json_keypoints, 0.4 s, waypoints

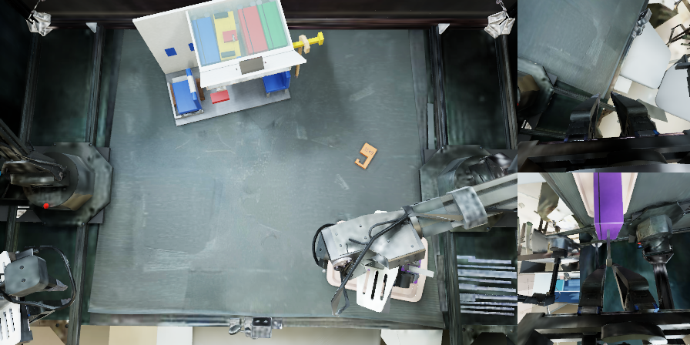R -168 -256 233, -18 -70 -69, 97 -25 0, 10. L -227 368 186, -5 -45 -89, -86 -44 27, 19. Camera -112 0 867, 17 1 -99, 1 -100 -1
{"right": {"points": [-147.0, -171.6, 315.3, -182.9, -252.2, 232.6, -153.9, -259.7, 232.7]}, "left": {"points": [-221.0, 422.0, 292.4, -244.0, 358.9, 191.0, -210.1, 376.2, 180.3]}}

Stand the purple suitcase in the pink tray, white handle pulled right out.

{"right": {"points": [-143.6, -153.6, 294.8, -175.8, -245.1, 223.5, -156.4, -249.9, 223.7]}, "left": {"points": [-220.6, 421.9, 292.0, -244.1, 358.7, 190.7, -209.5, 376.1, 179.8]}}
